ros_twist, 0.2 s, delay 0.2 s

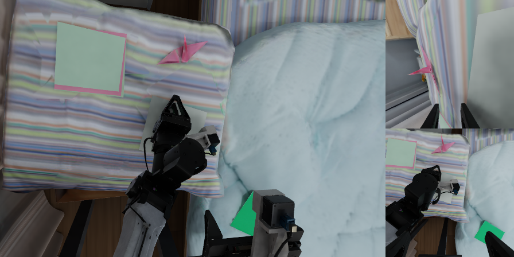R 278 -182 523, 45 1 -89, 0 -100 -1, 95. L 449 -123 255, 79 -18 -58, -56 18 -81, 28. Camera 456 -5 929, -10 -24 -97, 3 -97 24

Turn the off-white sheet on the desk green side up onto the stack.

right_twist: {linear: {x: 0.000, y: 0.000, z: 0.000}, angular: {x: 0.00, y: 0.00, z: 0.00}}
right_gripper: {position: 0.095}
left_twist: {linear: {x: 0.002, y: -0.006, z: -0.051}, angular: {x: -0.03, y: -0.04, z: 0.00}}
left_gripper: {position: 0.028}
